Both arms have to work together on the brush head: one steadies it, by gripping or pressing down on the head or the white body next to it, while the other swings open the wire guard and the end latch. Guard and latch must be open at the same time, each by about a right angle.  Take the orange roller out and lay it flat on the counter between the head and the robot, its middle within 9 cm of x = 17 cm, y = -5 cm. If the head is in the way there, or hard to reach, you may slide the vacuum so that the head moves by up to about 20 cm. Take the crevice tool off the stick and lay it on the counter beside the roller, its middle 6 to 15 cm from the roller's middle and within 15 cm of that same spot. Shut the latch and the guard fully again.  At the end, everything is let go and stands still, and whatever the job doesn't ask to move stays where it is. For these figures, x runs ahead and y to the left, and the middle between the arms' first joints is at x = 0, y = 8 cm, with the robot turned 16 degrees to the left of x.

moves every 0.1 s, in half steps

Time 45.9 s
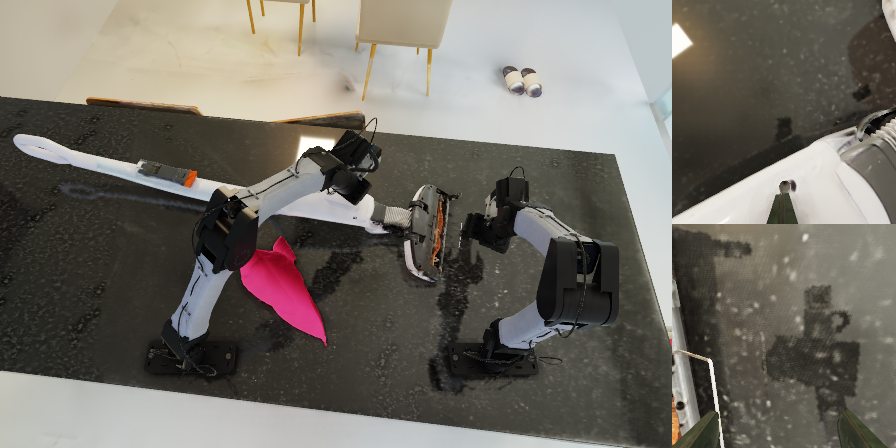C560 R596737375488595529594520474070 L519721403534587536573500431000

R494498504 L483562481487502513500
R494498502 L483562481487502513500
R496498502 L483560481487502513500
L483562481487502513500
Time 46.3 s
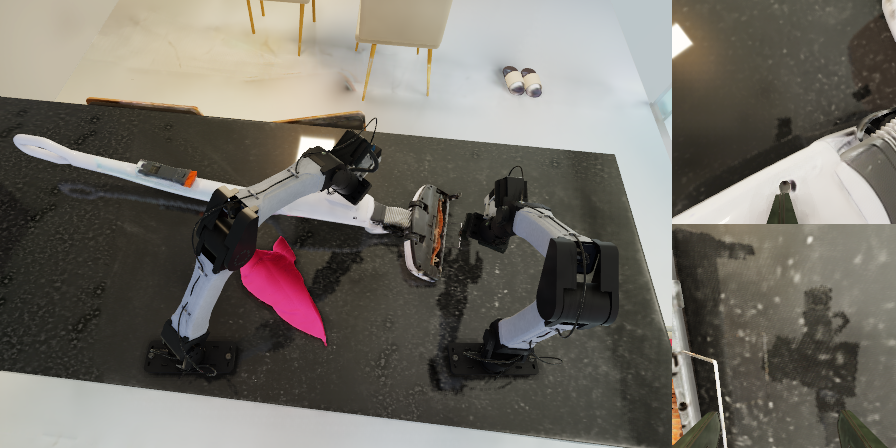C560 R596737376489595530595519475070 L519721403534587536573500431000

L483562481487502513500
L483562481487502513500
R486486507 L483560481487502513500
R477472511 L483562481487502513500
R483436527502502498500 L483560481487502513500
R500400550506504496500 L483560481487502513500
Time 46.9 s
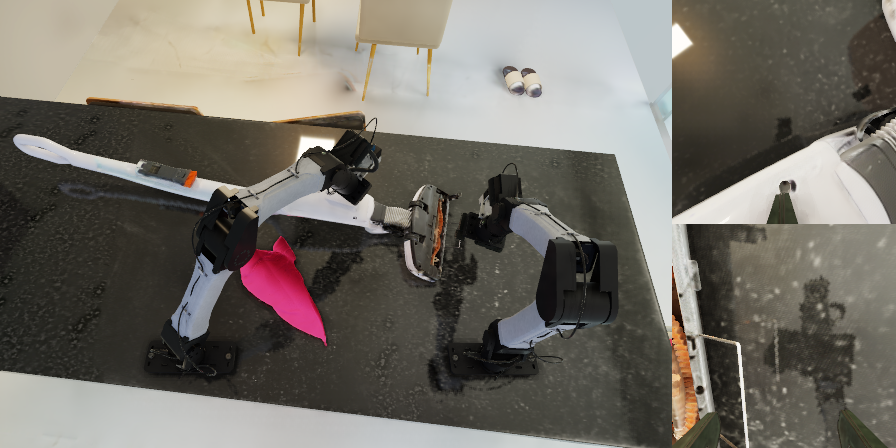C560 R593733375488596526595518476070 L519721403534587536573500431000

R491408597513504487500 L483562481487502513500
R472440621513502481500 L483562481487500513500
R456476626507502478500 L483562481487502513500
R458488622503506476500 L483562481487502513500
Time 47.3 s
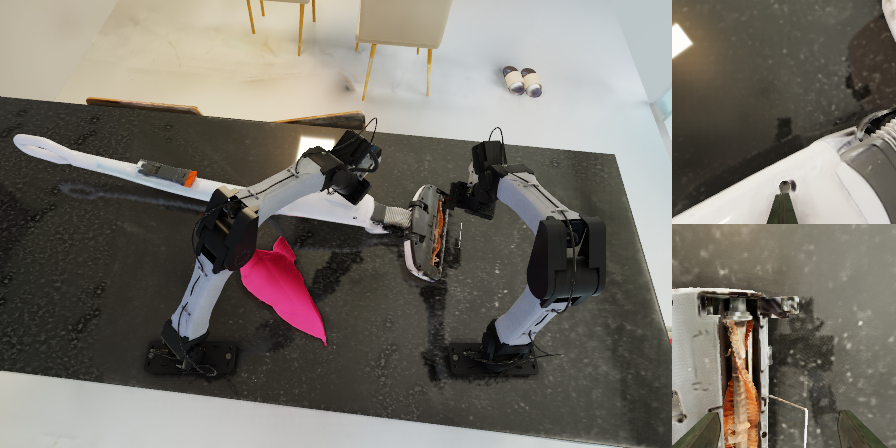C560 R586725394495595531598511481070 L519721403534587536573500431000

R462482626507508474500 L483562481487502513500
R462476632511508473500 L483560481487502513500
R482480589509508482500 L483562481487500513500
R500484548507510488500 L483562481487502513500
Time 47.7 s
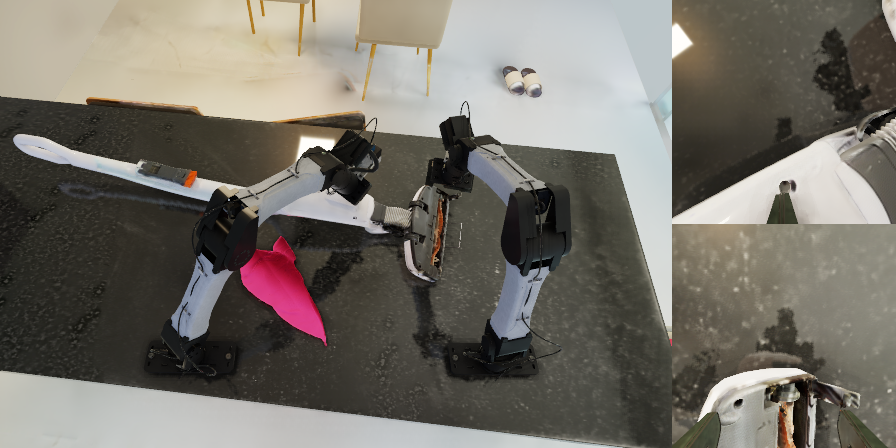C560 R578725411505594533598501482070 L519721403534587536573500431000

R515484515504510494500 L483560481487502513500
R513484513504508496500 L483562481487502513500
R509486512502506498500 L483562481487502513500
R507488512502506498500 L483562481487502513500
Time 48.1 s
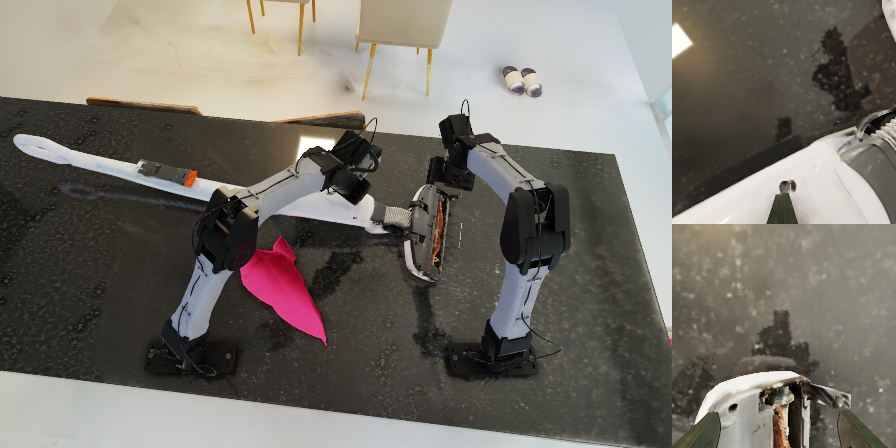C560 R579723412508594534598499480070 L519721403534587536573500431000

R504490510 L483562481487502513500
R504498504 L483562481487502513500
L483562481487502513500
L483562481487502513500
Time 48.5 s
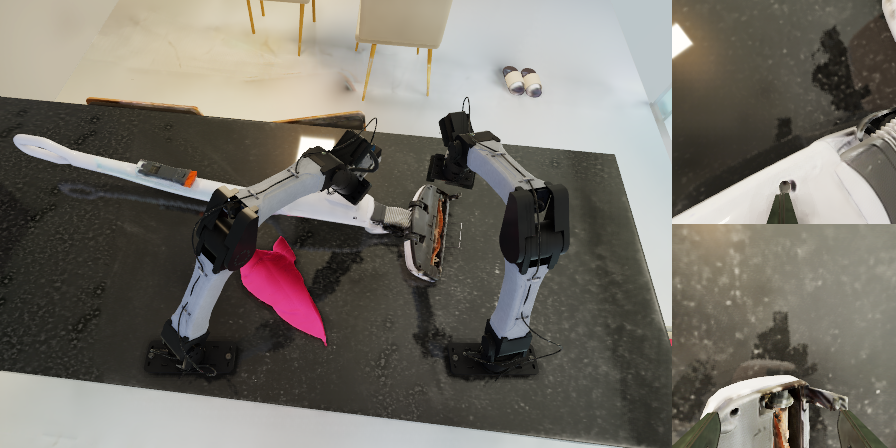C560 R580723413509593534598498478070 L519721403534587536573500431000

L483562481487502513500
R505524516500500500460 L483562481487502513500
R508548532500500500460 L483562481487500513500
R510568540500498500460 L483562481487502513500
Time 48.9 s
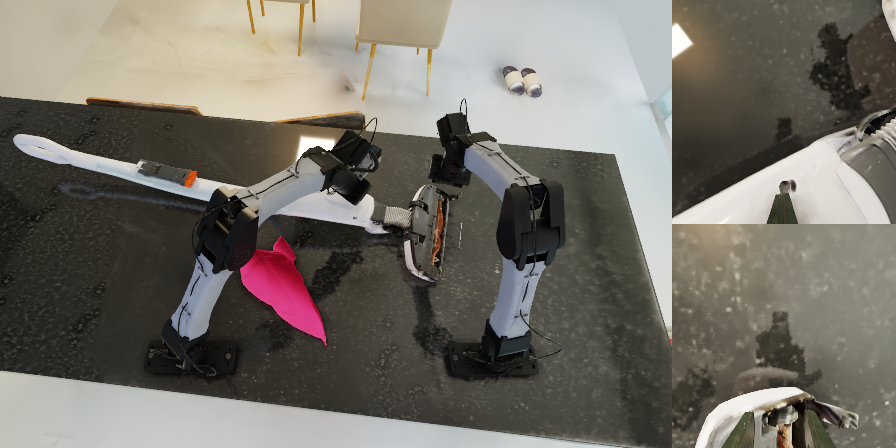C560 R579726415509593535598498478030 L519721403534587536573500431000

R512576539500498500470 L483562481487502513500
R517566521500500500483 L483562481487502513500
R518560503 L483560481487502513500
R527540473498506500500 L483560481487502513500
